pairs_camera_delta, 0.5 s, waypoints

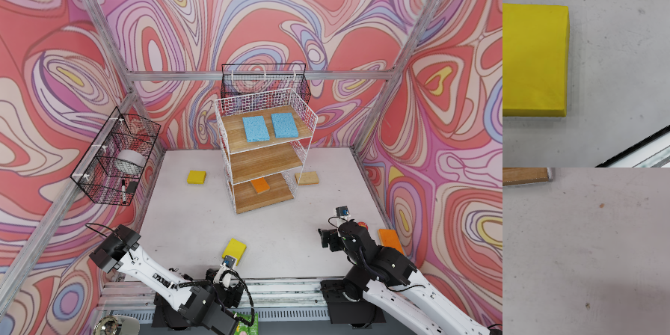R 298 225 761, -11 -16 98, 99 -12 9, 91. L -70 385 726, 35 -1 94, 90 29 -33, 90. Camera 884, 0 -64 -77

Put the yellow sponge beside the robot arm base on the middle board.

R: position x=+0 y=+1 z=+0 rotation rx=+0.0 ry=+0.0 rz=+0.1 grip=+1 | L: position x=-14 y=-5 z=+9 rotation rx=+2.7 ry=-2.7 rz=+1.9 grip=+1
